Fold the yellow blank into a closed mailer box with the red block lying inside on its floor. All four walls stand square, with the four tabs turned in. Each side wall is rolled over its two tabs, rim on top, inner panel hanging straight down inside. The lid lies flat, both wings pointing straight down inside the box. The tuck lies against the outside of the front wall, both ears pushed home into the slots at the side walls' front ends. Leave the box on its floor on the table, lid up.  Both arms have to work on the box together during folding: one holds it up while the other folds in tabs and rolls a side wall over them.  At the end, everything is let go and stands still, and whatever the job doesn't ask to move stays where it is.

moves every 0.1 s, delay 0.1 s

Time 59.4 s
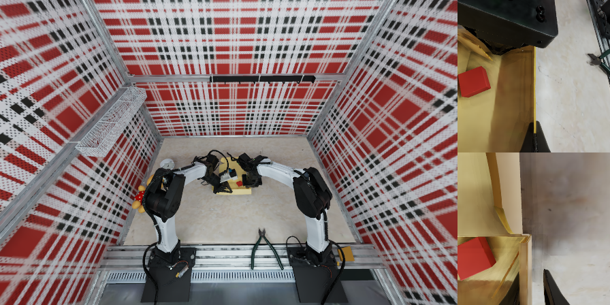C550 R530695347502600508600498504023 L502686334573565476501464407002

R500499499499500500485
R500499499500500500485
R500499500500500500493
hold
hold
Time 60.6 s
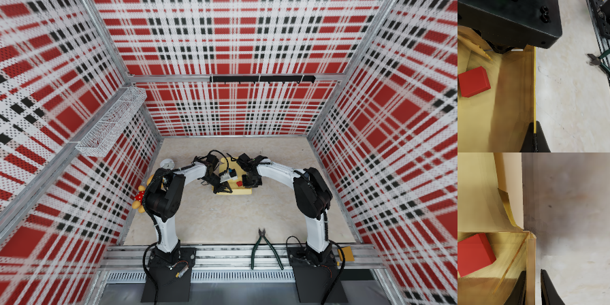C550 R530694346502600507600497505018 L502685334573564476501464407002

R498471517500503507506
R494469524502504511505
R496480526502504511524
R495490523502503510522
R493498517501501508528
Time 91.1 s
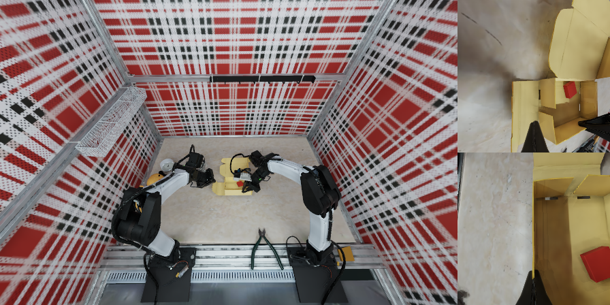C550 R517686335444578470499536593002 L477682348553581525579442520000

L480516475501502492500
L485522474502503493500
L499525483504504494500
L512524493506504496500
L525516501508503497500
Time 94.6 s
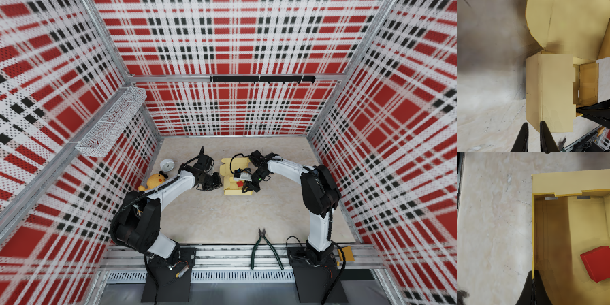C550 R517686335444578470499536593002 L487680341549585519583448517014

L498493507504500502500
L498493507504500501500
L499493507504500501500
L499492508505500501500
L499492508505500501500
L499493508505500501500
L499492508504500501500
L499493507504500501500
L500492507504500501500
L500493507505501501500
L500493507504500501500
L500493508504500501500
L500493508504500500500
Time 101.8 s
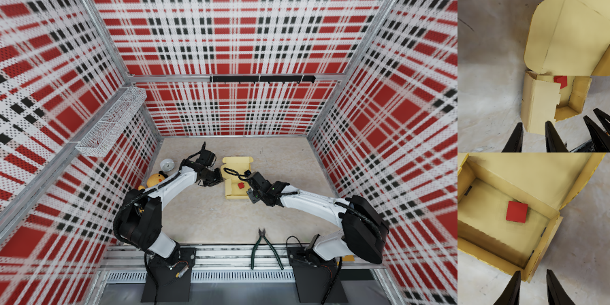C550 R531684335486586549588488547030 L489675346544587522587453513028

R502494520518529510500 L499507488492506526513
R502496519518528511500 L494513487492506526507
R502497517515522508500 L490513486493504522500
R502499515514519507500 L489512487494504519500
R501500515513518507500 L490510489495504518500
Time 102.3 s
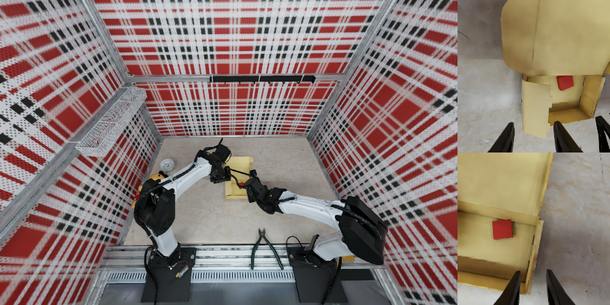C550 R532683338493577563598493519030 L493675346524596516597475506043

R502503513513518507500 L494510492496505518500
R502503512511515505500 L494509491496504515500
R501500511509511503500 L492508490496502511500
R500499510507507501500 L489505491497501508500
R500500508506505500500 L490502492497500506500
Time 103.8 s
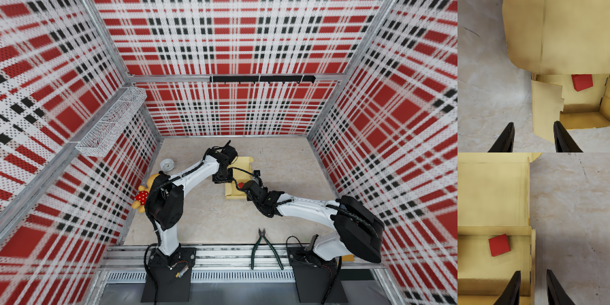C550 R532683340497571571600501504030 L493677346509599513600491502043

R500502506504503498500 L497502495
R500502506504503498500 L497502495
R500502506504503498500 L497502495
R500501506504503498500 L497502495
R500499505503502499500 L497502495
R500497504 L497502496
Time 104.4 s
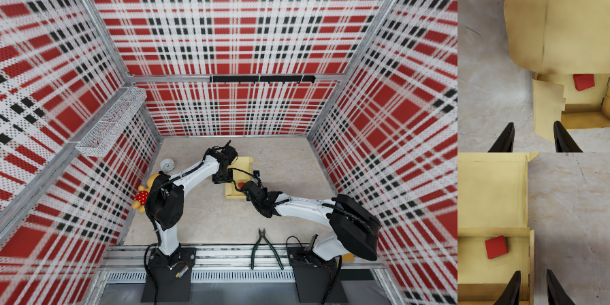C550 R533684341499570572600499502030 L492678345508599512600492502043

R499497503 L498501497
R499497502 L499501498
R499497502 L499501498
R499497502 L499501498
R499497502 L499501498
R499497502 L499501498
R499498502 L505507494500500504500
R498498502 L510513491500500508500
R498506498 L511524492500500508500
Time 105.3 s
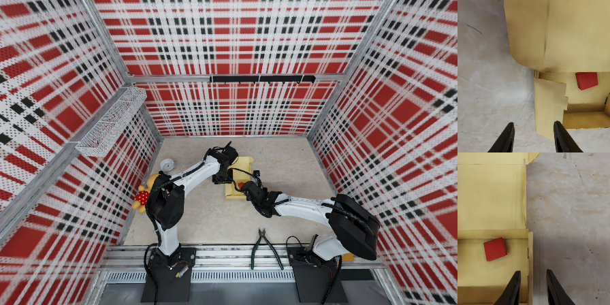C550 R533684341500569573600498501030 L493679344506599512600494501043

R497515495 L507532497499498505500
R498525496 L499533502500497502500
R501531498 L495533503501496501500
R502523501 L495525502501497501500
R500516503 L495521503501497500493
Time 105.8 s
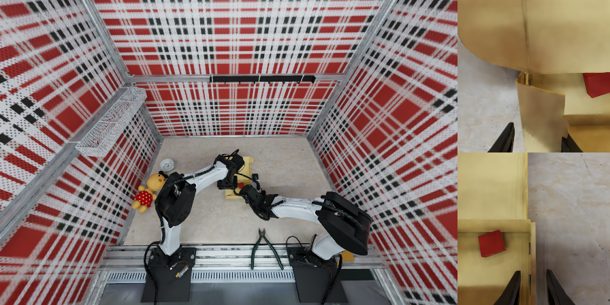C550 R532691340500569573600498502030 L496689342500600510600500498043

R500513503 L496519504501497500493
R502515502 L495518502501497500495
R503515499 L494515501500497500487
R504515497497500498500 L494511500500497501487
R505514495497499497489 L494508500500497500481
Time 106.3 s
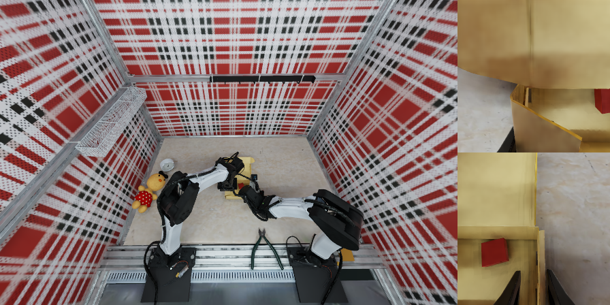C550 R530693342499566575600501501030 L496694342500599511600500498028

R504513495497499497489 L494507500500497500487
R504513495496499497489 L495507500499498500489
R502513494496499497494 L495506500499498500495
R499513494496499497500 L497506500
R496512494495499497500 L500506500
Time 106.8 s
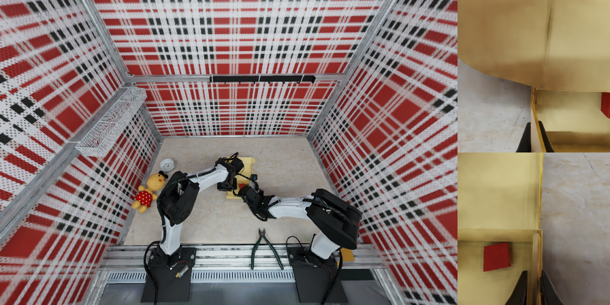C550 R530693343499565576600502500015 L496694342499599512600501499007

R494512494495498497500 L501506500
R493512493494498497500 L502505500
R492512492494497498500 L502505500
R492512491494496499500 L501505500
R493513491494496500500 L501505500
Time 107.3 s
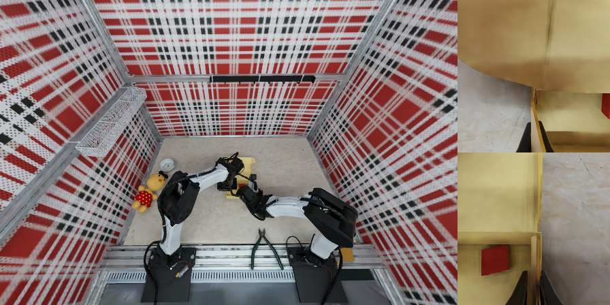C550 R530693343503564577600499497015 L496694342499599511600501499006

R493513491494496500500 L501505500
R493513491494496500500 L501505500
R493512491494496500500 L501505500
R493513491494496500500 L501505500
R493513491494496500500 L501505500
R493513491494496500500 L501504500
R493513491494495500500 L501504500
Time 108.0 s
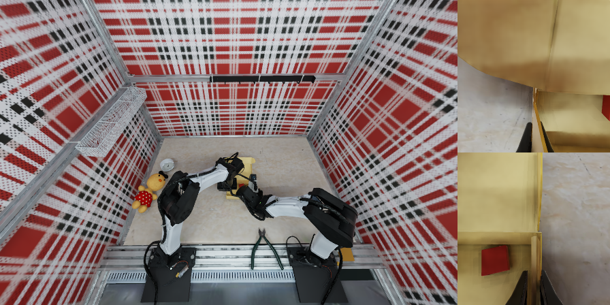C550 R530693343503564577600499497015 L496695342499599511600501501006

R493513491494495500500 L501504500
R493512492494496500500 L501504500
R494512492494496500500 L501504500
R498505494493499500500 L501504500
R502498497492503500500 L501504500
R504497498492502500500 L501504500
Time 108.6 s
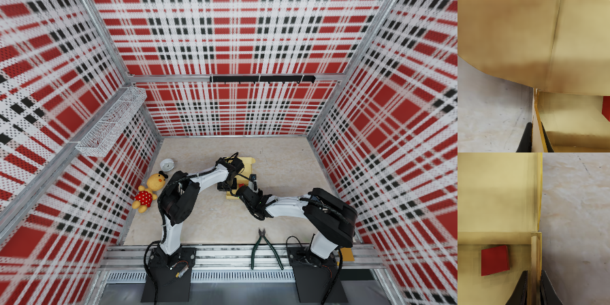C550 R530693343504565576600498496015 L496695342499599511600501501006

R506497500493501501500 L500502500
R509497502495501501500
R509495503497500502500
R511494502
R509494501
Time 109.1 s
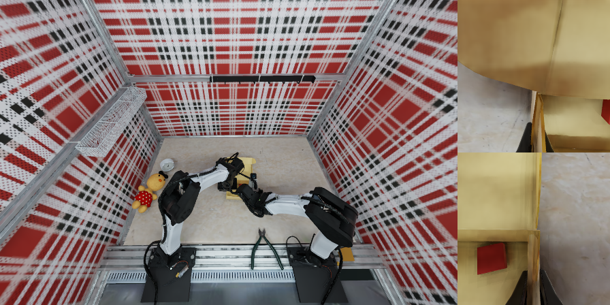C550 R531694342505570571600498495015 L496695343499599511600501501006

R508494500
R507494501
R507494501
R507494501
R507494501
R507494501
R507494501
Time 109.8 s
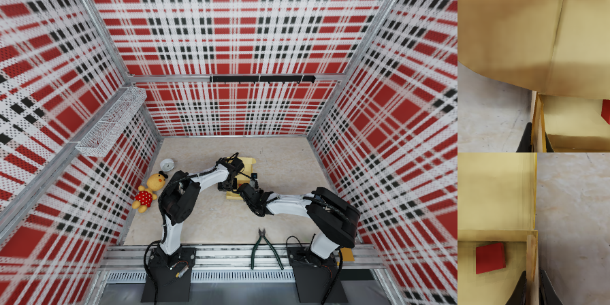C550 R531694342504571571600499496015 L496695343499599511600500501006

R506495501
R503497501
R502499501
hold
hold
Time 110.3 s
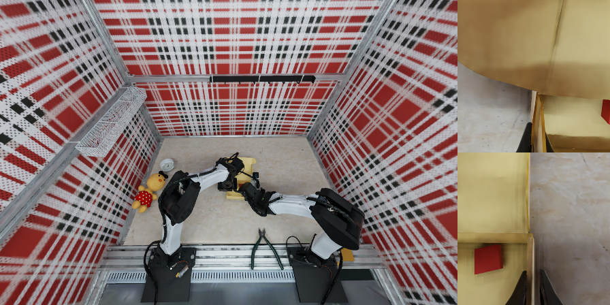C550 R533692343503570571600499496015 L496695343500599511600500501006

R502500500
R503500500
R503500500
R503500500
R500500500 L500498500500505500512
R497500500 L501495500500509500512
R497500500 L500480500500509501511
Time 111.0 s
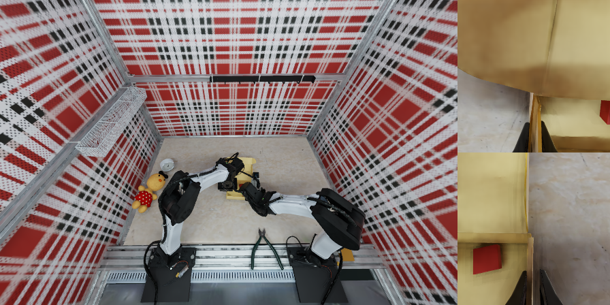C550 R533692343503570571600499496015 L497696343501599511600499499014

R497500500 L498463498500506501504
R497500501 L499457499500504501500
R497500501500501500495 L497448498500502497500
R497500501500501500495 L494442496500502494500
R497500501 L493443494500501493500
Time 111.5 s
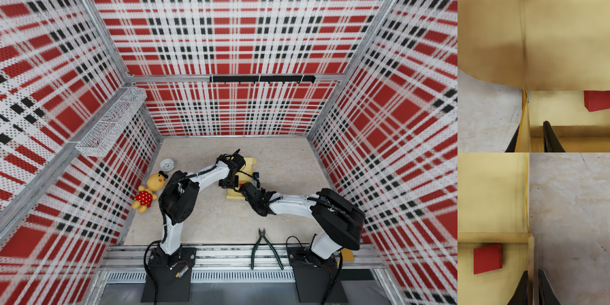C550 R533692342504571571600499496010 L498689344503599510600498493021

R497499502 L490447496501501493509
R497499502 L488456496501501493509
R497499502 L480469496500501495519
R496499502 L476477496500501497515
R497499502 L475482495500501499508
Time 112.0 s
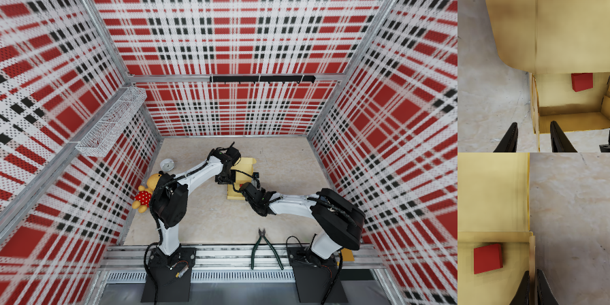C550 R533692342504571570600498496010 L495679345510599510599491494039

R497499502 L478484495
R497499502 L482483495
R496499502 L487485496
R496499502 L491487496503501500500
R497499503 L494489496503501501500
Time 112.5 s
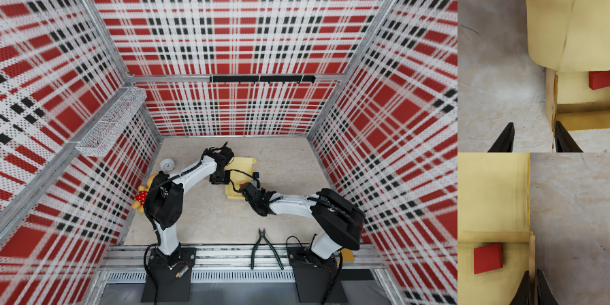C550 R533692342504571570600499496010 L489681344509599508599491494043

R497499503 L495490497503501502500
R497499502 L496489497503501502500
R497499502 L495488498503500502500
R497499502 L494488498503500502500
R497499503 L495488498503500502500
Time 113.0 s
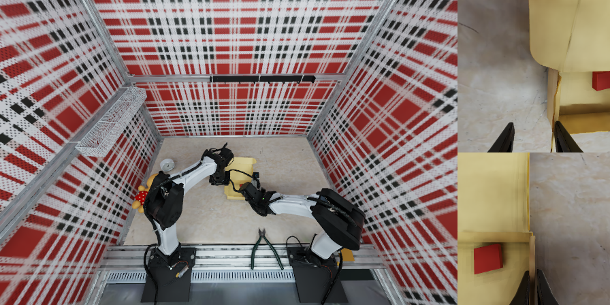C550 R533692342504571570600499496010 L489682344509599508599492494043

R497499503 L495488498503500502500
R497499503 L495487498503500502500
R497499502 L495487497
R497499502 L495487497
R498500502 L495487497
R498500502 L495487497
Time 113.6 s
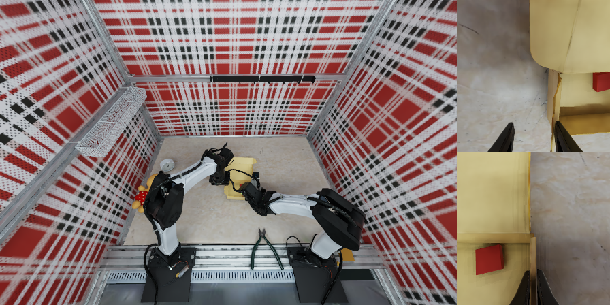C550 R533692342504571570600499496010 L489682344509599508599492494043

R498500502 L495487497
R498500502 L495487497
L497488497
L498492497
L498496497
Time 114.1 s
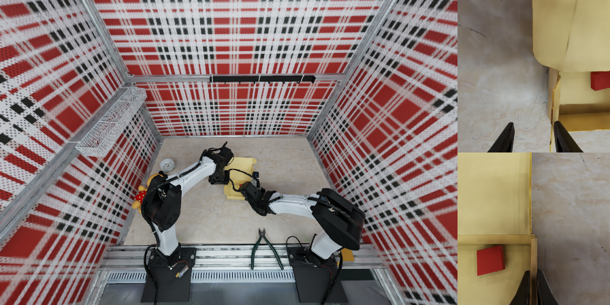C550 R533692343504571571600500496010 L488680345508599511600493493043

R500502500 L498497497
L499497498
L499497498
L499497498
L499497498
L499497498
L499497498
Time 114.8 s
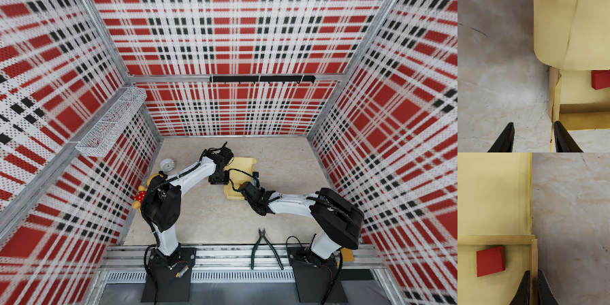C550 R533692343504571571600500495010 L488680344507599511600493493043

L500497499
L500497500
L500497500
L501498500
L501491500500499495500
L502484499500499491500
L496485499499499485500
L489490499498499481500
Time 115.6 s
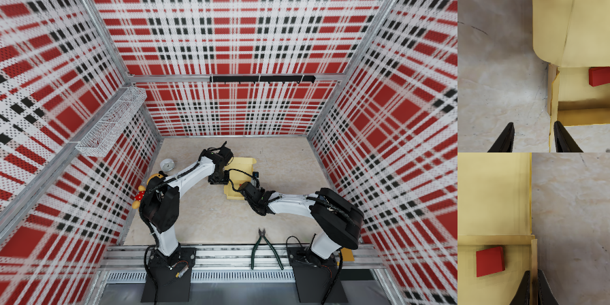C550 R533692343504571571600499495010 L488677343510599511599491493043

L482504501498500483500
L484514504499501486500
L497523505500503489500
L506528506502503492500
L516519507503503493500
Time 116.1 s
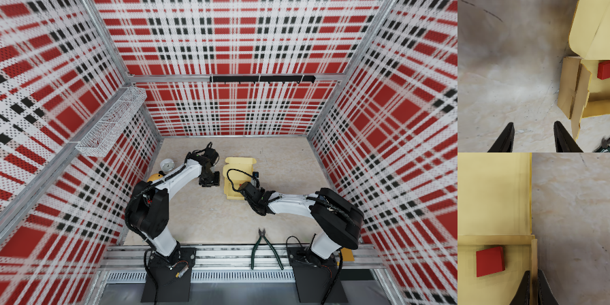C550 R533692343504571571600499495010 L480681341522597508598478497043

L521511508503502494500
L525503508502501495500
L528502505500501496500
L527500505499500498500
L526497506500499501500
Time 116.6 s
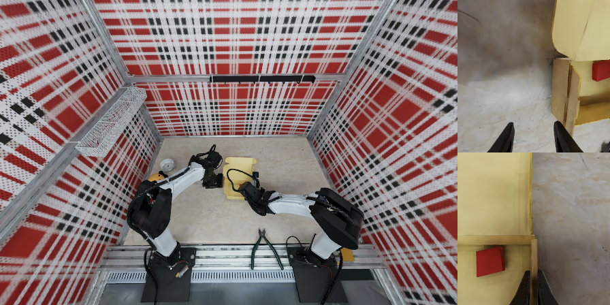C550 R533692343504571571600499495010 L485683341525596510597476493043

L523498505500498505500
L521501503499498509500
L517507502499498512500
L513512502499497514500
L508517502499497514500
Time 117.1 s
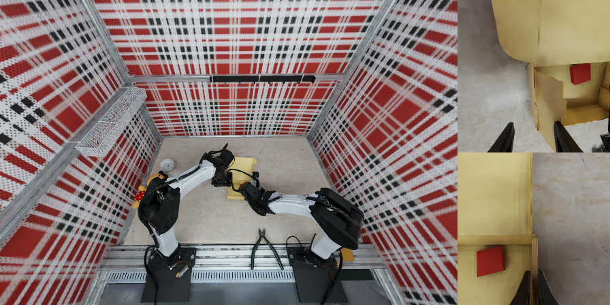C550 R533692343504571571600499495010 L495681342519598511598482491043

L505520502499497515500
L502523503499497513500
L500524503499497511500
L497524503499497507500
L496521504500497505500
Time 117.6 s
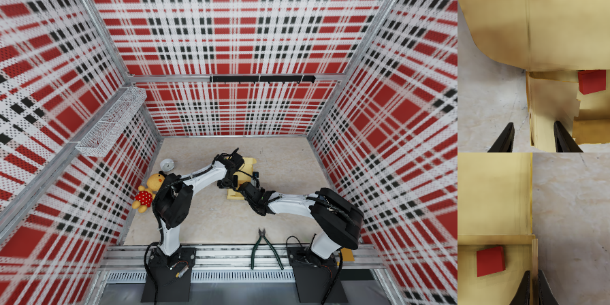C550 R533692343504571571600499495010 L498686342504599511600497492043

L497520504500498503500
L497522502499498502492
L497523502499499502492
L497523502498499502495
L498521502
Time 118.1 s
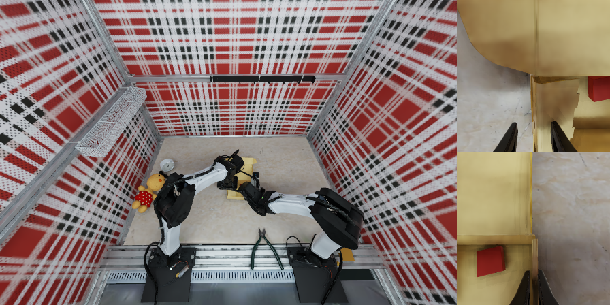C550 R533692343504571571600499495010 L497689342502599512600499493036

L498520502498499502489
L497520502499499502489
L496518501498499502494
L497517501
L497515502
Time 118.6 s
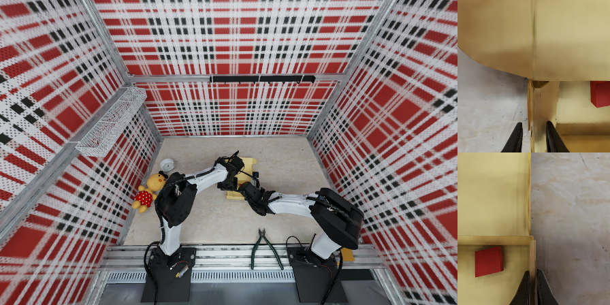C550 R533692343504571571600499495010 L497692342502599512600499493026

L497515501
L497514501
L497514501
L497514501
L497514501
L497514501
L497514501
L498512501
L498507500
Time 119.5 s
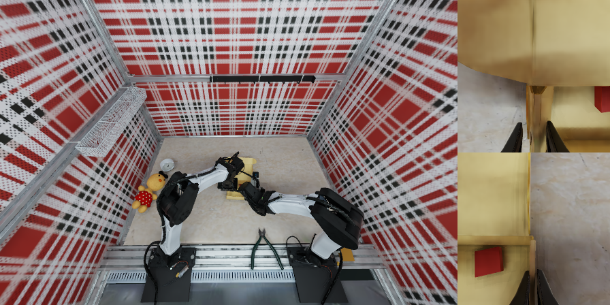C550 R533692343504571571600499495010 L497694342501599511600500493026

L498504501
L499503501
L499503501
L499503501
L499503501
L499503501
L499502501
L499502501
hold
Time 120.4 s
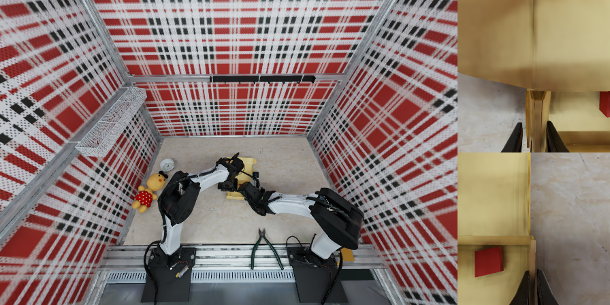C550 R533692343504571571600499495010 L497695342501599510600500493026

hold
hold
L499501501500499500490
L500502501500499500490
L499502500500499500488
L498502500500499500493
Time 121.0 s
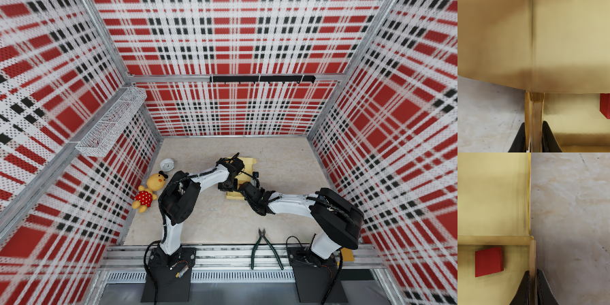C550 R533692343504571571600499495010 L497695342501599511600500493015

L497502500500499500494
L497501500
L498500500
L499500500
hold
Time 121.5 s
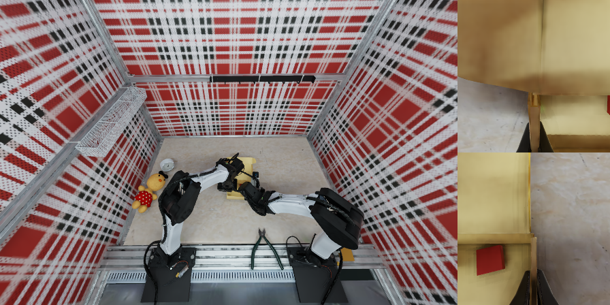C550 R533692343504570571600499495010 L496696342500599511600501493006

hold
R500500500500500499509
R501500500500500499509
R501500500500500499505
hold
L500498499
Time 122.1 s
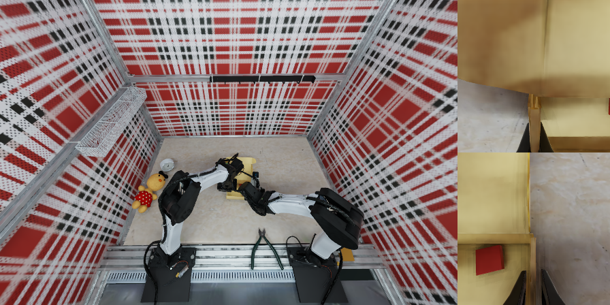C550 R532692343504571571600499495018 L496697342500599511600501494006

L501498499
R501493500500500500505 L501498499
R501486500500500500505 L501498499
R502471499500500500511 L501498499
R502455499501500501508 L501498499
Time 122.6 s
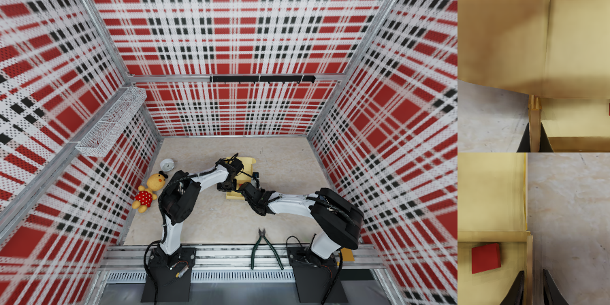C550 R534692342506572570600497495024 L496697342500599511600501494006

R499455502502500503505 L501497499
R510461508498499503506 L501497499
R524473513492499501506 L502497499
R534475518487498501500 L502497500
R522477513490497502500 L502497500
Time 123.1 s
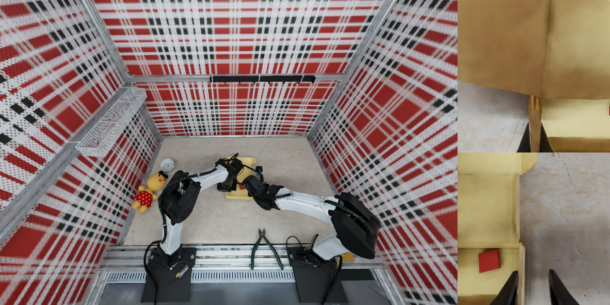C550 R538681345507574567600497493035 L496697342500599511600501494006

R513476514488494505508 L502497500
R510477517485492506508 L502497500
R513474524483492507500 L502497500
R506478530483492508500 L502497500
R494487528480490509500 L502497500
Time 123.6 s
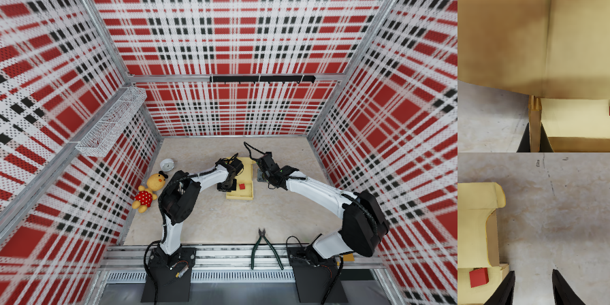C550 R548671356503582557600501493042 L496697342500599511600501494006

R487492526480490509500 L502497500
R488495514484492508500 L502497500
R487495508488493508500 L502497500
R486496505490495507500 L501497500
R484494510492496507500 L501497500
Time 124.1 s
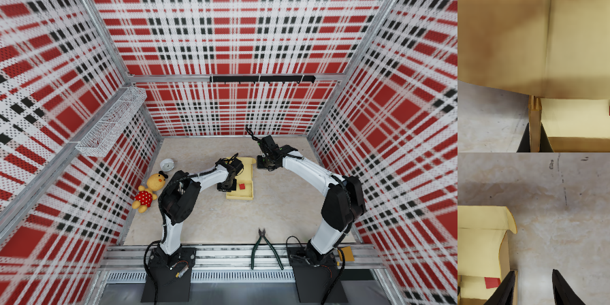C550 R544668367493591541600508499042 L496697342500599511600501494006

R486494511493497507500 L501497500
R490495508494498506500 L501497500
R492495507495498506500 L501497501
R493495506496498505500 L501498501
R494494506496498505500 L501498500
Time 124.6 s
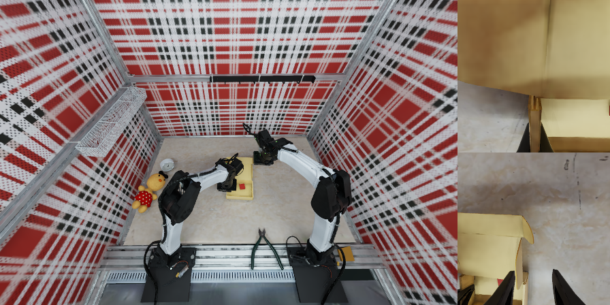C550 R540668371489593536599512500042 L496697342500599511600501494006

R494494507497498505500 L501497501
R494494507497499505500 L501497501
R495495505497499505500 L501498500
R496495503498499504500 L501498501
R498496501498499504500 L501498501
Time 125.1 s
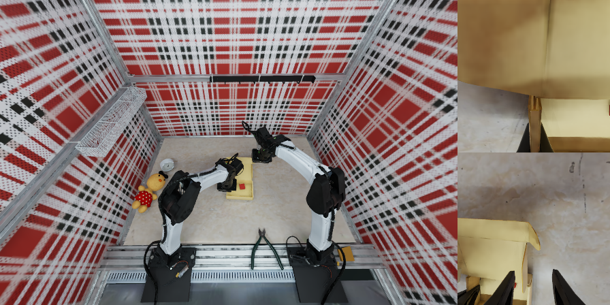C550 R538667373487594533599513501042 L496697342500599511600501494006

R499495501499499504500 L501497501
R499495502499499504500 L501497501
R499495503499499504500 L501498501
R499495503499499504500 L501497501
R498495503500499503500 L501497501
